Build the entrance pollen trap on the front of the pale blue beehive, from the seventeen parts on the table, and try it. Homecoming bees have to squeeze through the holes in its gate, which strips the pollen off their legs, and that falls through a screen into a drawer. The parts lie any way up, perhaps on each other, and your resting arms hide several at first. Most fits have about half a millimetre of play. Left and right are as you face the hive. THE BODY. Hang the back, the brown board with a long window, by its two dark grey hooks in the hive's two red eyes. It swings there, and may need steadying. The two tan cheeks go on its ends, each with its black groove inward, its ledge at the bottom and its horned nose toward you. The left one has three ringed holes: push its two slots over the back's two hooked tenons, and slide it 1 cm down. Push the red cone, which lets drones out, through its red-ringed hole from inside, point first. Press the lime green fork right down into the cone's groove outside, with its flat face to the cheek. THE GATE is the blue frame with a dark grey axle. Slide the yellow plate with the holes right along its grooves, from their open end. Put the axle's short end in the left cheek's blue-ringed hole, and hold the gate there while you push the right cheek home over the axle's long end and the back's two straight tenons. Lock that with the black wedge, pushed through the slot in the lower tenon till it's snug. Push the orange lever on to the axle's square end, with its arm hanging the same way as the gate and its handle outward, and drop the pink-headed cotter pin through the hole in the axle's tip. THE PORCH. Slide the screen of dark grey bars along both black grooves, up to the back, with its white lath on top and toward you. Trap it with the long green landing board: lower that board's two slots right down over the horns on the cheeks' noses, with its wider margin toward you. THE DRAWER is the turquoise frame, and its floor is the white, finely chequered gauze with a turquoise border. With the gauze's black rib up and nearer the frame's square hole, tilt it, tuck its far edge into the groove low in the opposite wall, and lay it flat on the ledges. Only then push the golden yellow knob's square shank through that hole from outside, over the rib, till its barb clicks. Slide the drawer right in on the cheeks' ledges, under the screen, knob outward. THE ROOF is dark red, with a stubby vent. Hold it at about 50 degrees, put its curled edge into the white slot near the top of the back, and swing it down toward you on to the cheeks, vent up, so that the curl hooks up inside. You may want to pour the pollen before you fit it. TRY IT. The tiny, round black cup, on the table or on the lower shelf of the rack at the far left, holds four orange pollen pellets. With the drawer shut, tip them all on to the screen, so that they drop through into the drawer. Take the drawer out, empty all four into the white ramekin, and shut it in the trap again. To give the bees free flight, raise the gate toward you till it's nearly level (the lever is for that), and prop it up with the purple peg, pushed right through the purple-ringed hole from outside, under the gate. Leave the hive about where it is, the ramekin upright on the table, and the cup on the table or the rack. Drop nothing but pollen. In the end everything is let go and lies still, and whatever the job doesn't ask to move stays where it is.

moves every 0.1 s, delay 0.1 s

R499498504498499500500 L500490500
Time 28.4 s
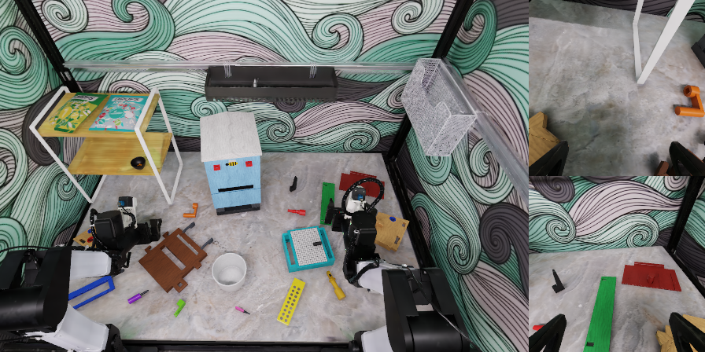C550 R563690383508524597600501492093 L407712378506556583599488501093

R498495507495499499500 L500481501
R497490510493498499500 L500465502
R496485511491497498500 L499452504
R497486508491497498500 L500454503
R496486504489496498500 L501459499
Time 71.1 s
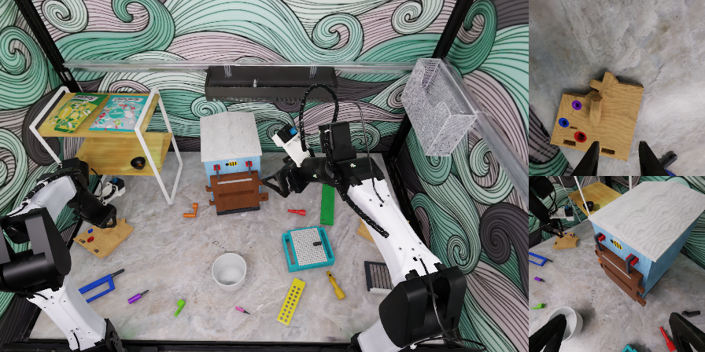C550 R507649376426552542556513582093 L378706373505598517591503459036

L488502503502511489500
L490502503502509490500
L491503503502507491500
L495503502501505492500
L498505501500504493500
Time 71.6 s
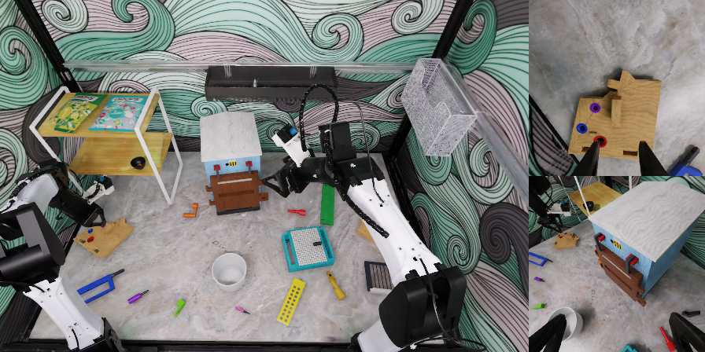C550 R507649376426552542556513582093 L373706374514597519587497451036

L500508502500503494500
L500510502500502494500
L500511502500501495500
L500511503500501496500
L500509503500500496500
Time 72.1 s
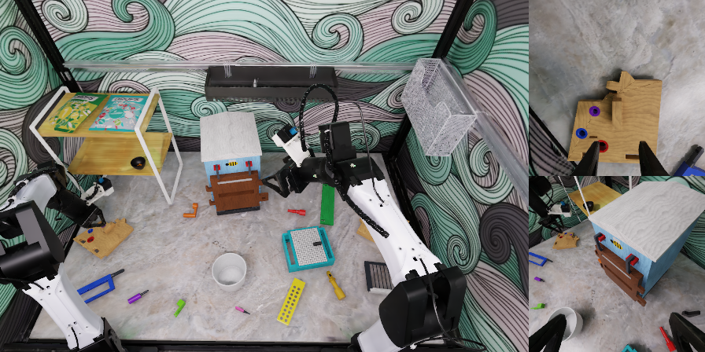C550 R507649376426552542556513582093 L373708374517597519585495448036

L500508502500500496500
L501508501500500496500
L501507500500500496500
L501507500499500496500
L501507499499500496500
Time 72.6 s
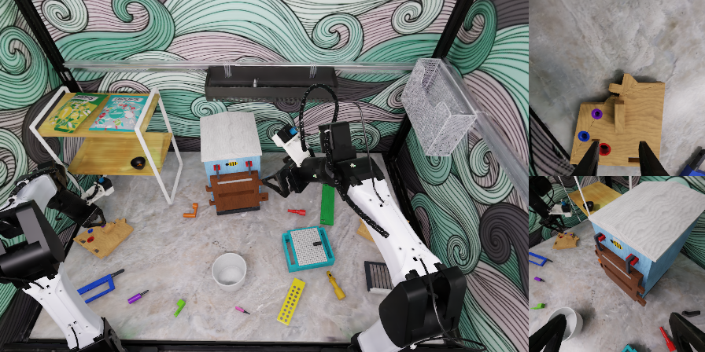C550 R507649376426552542556513582093 L373708375517596520585496448036

L501506499499500497500
L500503499
hold
hold
hold
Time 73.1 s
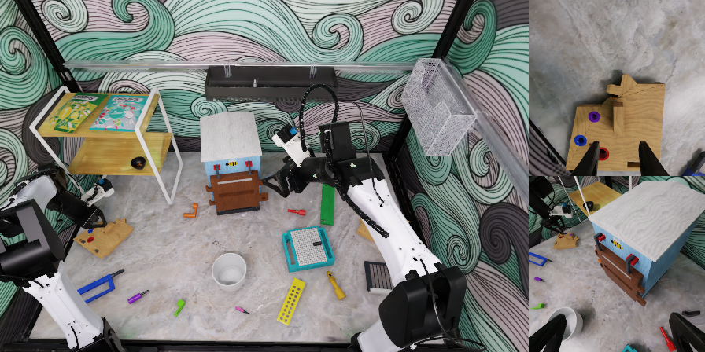C550 R507649376426552542556513582093 L373710375520596520585493448036

hold
L501506500
L501512500
L502518501500499500500
L502521501
L501517503
L500510504
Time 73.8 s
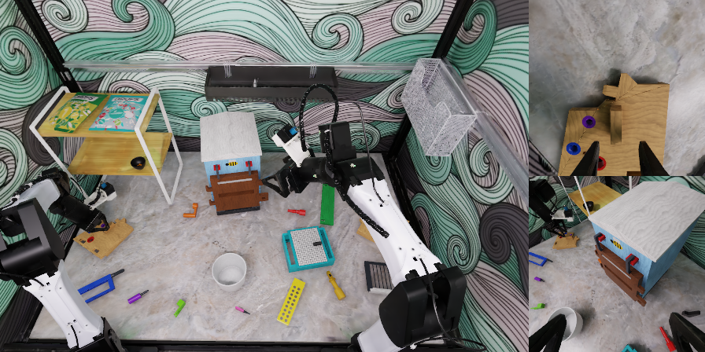C550 R507649376426552542556513582093 L373716374521596518585492448036

L500505505
L502505504
L503508503
L504511502
L504512503
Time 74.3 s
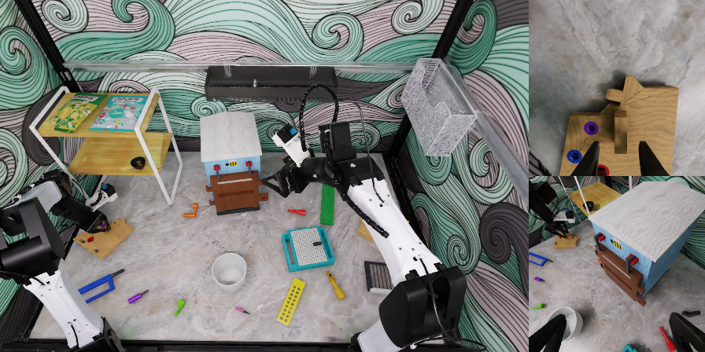C550 R507649376426552542556513582093 L373718375520596520585493448036

L504510503
L503508503
L504507503
L504506503
L504505503
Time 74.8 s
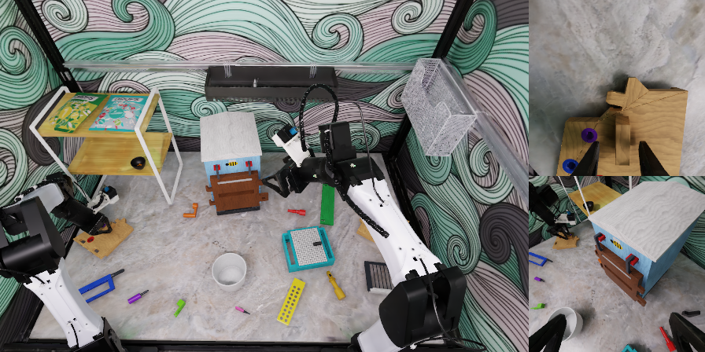C550 R507649376426552542556513582093 L373720375520596520585493448036

L505504502
L505503502
L505502501
L505502501
L503502501
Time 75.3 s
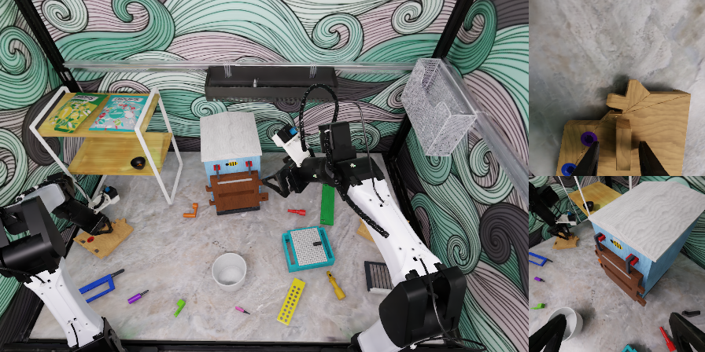C550 R507649376426552542556513582093 L373721376520596520585493448036

hold
hold
hold
L500500500500500500464
L500500499499500500464
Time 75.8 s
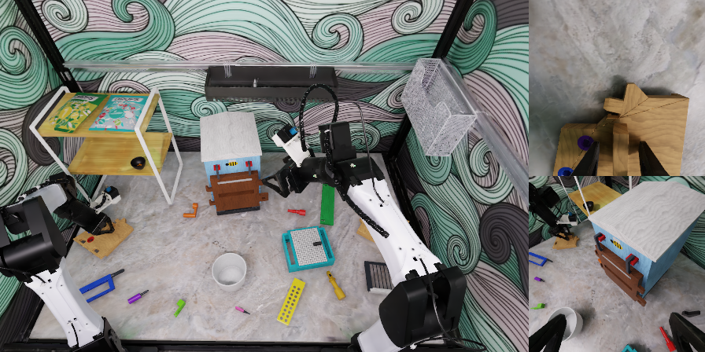C550 R507649376426552542556513582093 L374721376520596520586493449016

L500500499499500500484
L500500499499500500489
L500500499499500500489
L500500499499500500489
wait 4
L500495499
L500491499
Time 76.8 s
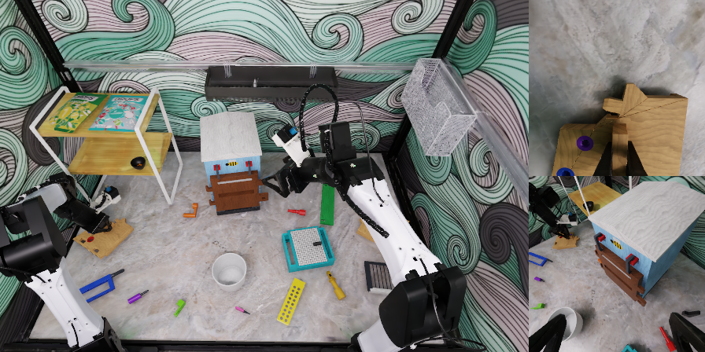C550 R507649376426552542556513582093 L374721376520596519586492449012

L499480500
L498470502
L497468504503500502490
L498470502503500502490
L499475500503500502490
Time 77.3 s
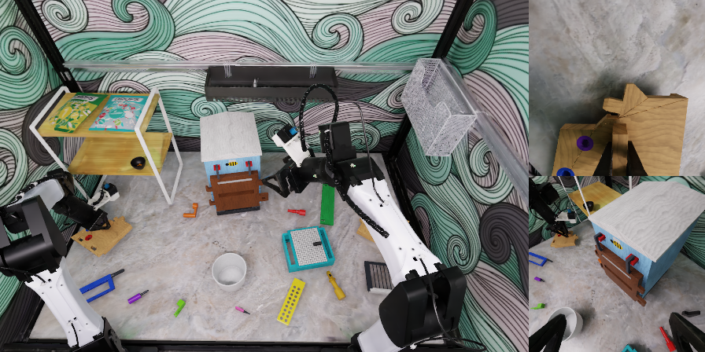C550 R507649376426552542556513582093 L374717375522596516586489449012

L498477502504500503490
L497478504505500503490
L496479506505500503490
L496479506506500503490
L495479507506500504490
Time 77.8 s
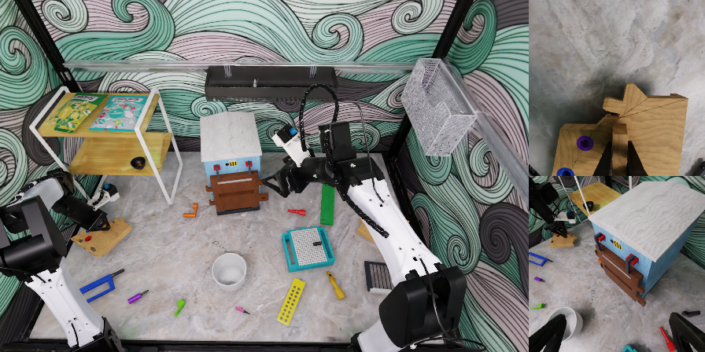C550 R507649376426552542556513582093 L375716375523596515585488450012

L496482505505500503490
L497488504504500502490
L498496502
hold
L500503500
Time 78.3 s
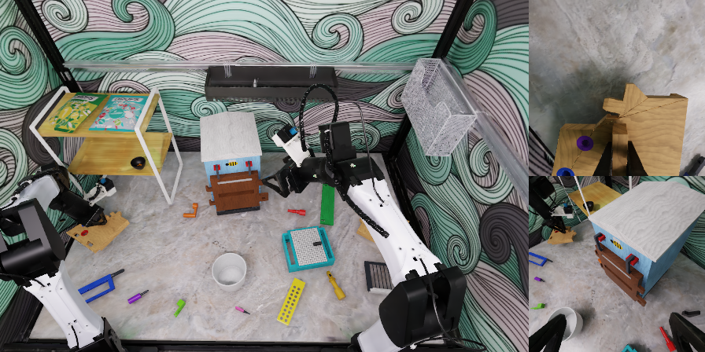C550 R507649376426552542556513582093 L374711376520596520586493449012

L500502500
L500503500
L500502500
L500502500
L500503500
L500502500
L501502499
L501502499
L501502499
L501502499
L501502499
L505502498499503500490
L509502497499507500490
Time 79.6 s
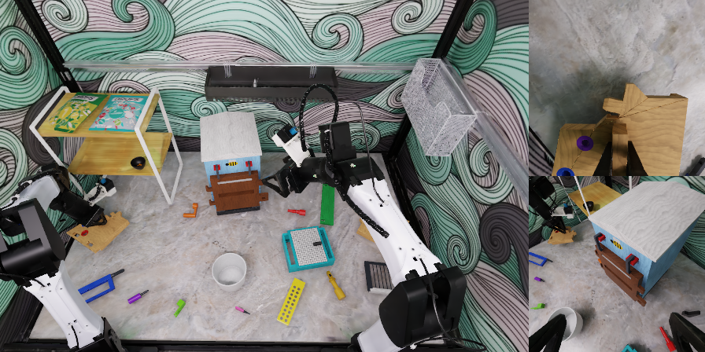C550 R507649376426552542556513582093 L374711376520596520586493449012

L518503494499514500490
L526503492499520501490
L530502489499524501490
L530498488501525501490
L528495487501525500490
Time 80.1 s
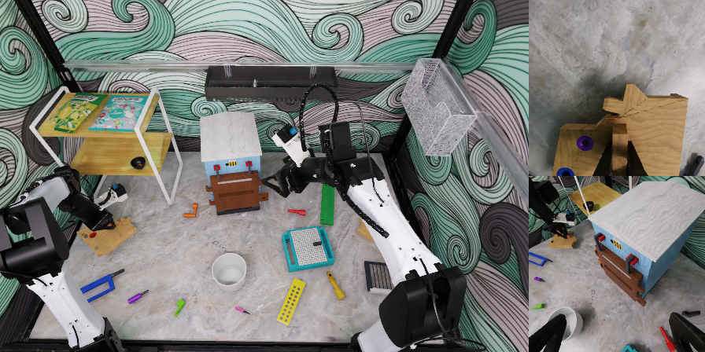C550 R507649376426552542556513582093 L383714373523596513573491432012

L528495486501526500490
L529496485501526499490
L530498482500527499490
L529498482500526498490
L526498483501525498490
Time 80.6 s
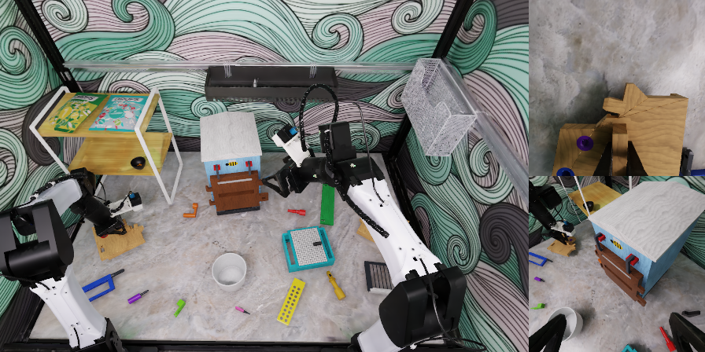C550 R507649376426552542556513582093 L393715368526596507549493413012

L519497487501518498490
L514502489500513498490
L510505493500509498490
L509508494500507498490
L507505496500506498490
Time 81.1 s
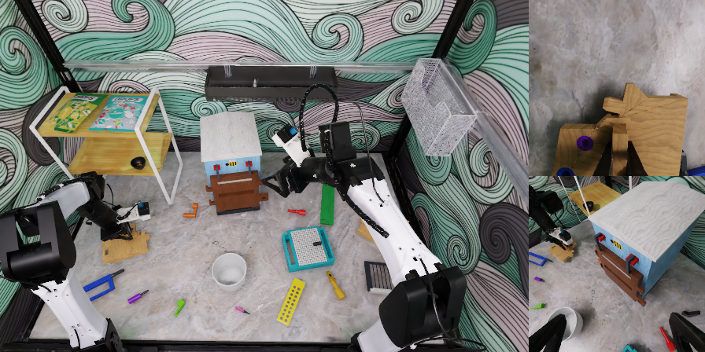C550 R507649376426552542556513582093 L397717365527596503534493406012

L506505498500504498490
L505506499500503498490
L505509498
L505510497
L505510497
